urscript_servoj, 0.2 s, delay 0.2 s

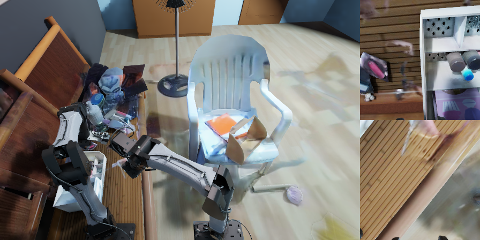R joints 61 100 101 -70 6 11, 205 112 565, 26 27 -93, 75 -66 2, 33. L joints 20 115 107 -79 -11 104, 354 401 489, -4 21 -98, -99 -11 2, 28. Camera -109 -60 1222, 65 -1 -76, -2 -100 0
servoj([1.0697, 1.7431, 1.7664, -1.2132, 0.1081, 0.1902]) # right
rq_move(163) # right
servoj([0.3558, 2.0042, 1.8631, -1.3869, -0.1984, 1.8182]) # left
rq_move(178) # left

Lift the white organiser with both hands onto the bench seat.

rq_move(161) # right
servoj([0.3725, 1.9402, 1.9806, -1.4775, -0.1761, 1.7973]) # left
rq_move(177) # left
